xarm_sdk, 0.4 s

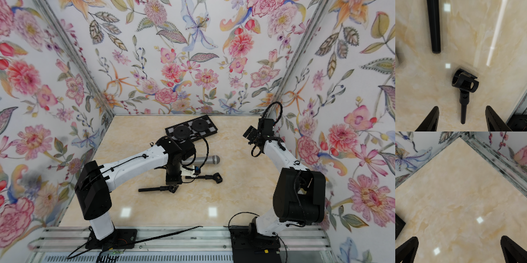R 441 -383 140, 65 -20 -73, -55 -79 -27, 94. L 225 44 106, -3 4 -100, -100 -6 3, 57. Camera -56 -59 796, 64 0 -77, 0 -100 0
right.set_servo_cartesian([440.6, -383.1, 139.6, -159.6, -38.9, -47.8])
right.set_gripper_position(842)
left.set_servo_cartesian([224.6, 44.4, 105.6, 178.3, 2.5, -86.7])
left.set_gripper_position(510)

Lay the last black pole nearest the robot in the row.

right.set_servo_cartesian([440.6, -383.1, 139.4, -159.6, -38.8, -47.8])
right.set_gripper_position(850)
left.set_servo_cartesian([214.5, 102.3, 112.2, 179.4, 0.9, -86.4])
left.set_gripper_position(521)
